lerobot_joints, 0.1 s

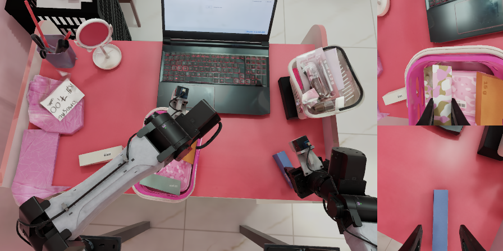R joints -2 63 35 -36 -14 -26, 253 -278 81, 45 23 -87, 45 -89 0, 48. L joints -46 111 101 -73 -25 -34, 326 72 155, 38 20 -90, -14 -95 -28, 21. Camera 144 -8 844, 27 4 -96, 4 -100 -3
{"right_j1.pos": -2.2, "right_j2.pos": 62.6, "right_j3.pos": 35.3, "right_j4.pos": -36.1, "right_j5.pos": -14.0, "right_j6.pos": -26.1, "right_grip.pos": 50, "left_j1.pos": -46.4, "left_j2.pos": 111.3, "left_j3.pos": 101.4, "left_j4.pos": -72.7, "left_j5.pos": -24.7, "left_j6.pos": -33.7, "left_grip.pos": 22}

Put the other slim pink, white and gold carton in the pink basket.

{"right_j1.pos": -2.2, "right_j2.pos": 62.6, "right_j3.pos": 35.3, "right_j4.pos": -36.1, "right_j5.pos": -14.0, "right_j6.pos": -26.1, "right_grip.pos": 51, "left_j1.pos": -48.8, "left_j2.pos": 112.7, "left_j3.pos": 103.9, "left_j4.pos": -76.2, "left_j5.pos": -28.2, "left_j6.pos": -37.3, "left_grip.pos": 17}
